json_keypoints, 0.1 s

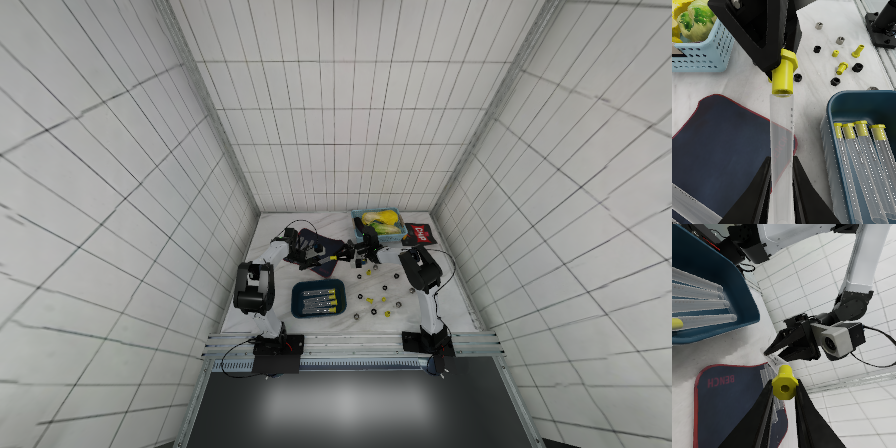R 331 68 146, -31 95 -5, 38 17 91, 21. L 319 151 111, 5 -75 -66, -100 -8 1, 18. Camera -126 69 923, 64 0 -76, -1 -100 0
{"right": {"points": [368.2, -45.6, 151.8, 323.7, 64.9, 127.1, 339.1, 71.9, 164.2]}, "left": {"points": [313.3, 241.3, 190.6, 300.1, 150.0, 111.5, 338.3, 152.9, 111.0]}}

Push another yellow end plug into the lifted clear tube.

{"right": {"points": [365.6, -41.5, 154.4, 323.4, 69.3, 132.1, 333.7, 74.9, 154.7]}, "left": {"points": [313.4, 240.4, 190.5, 307.5, 148.8, 112.3, 330.8, 150.6, 112.0]}}
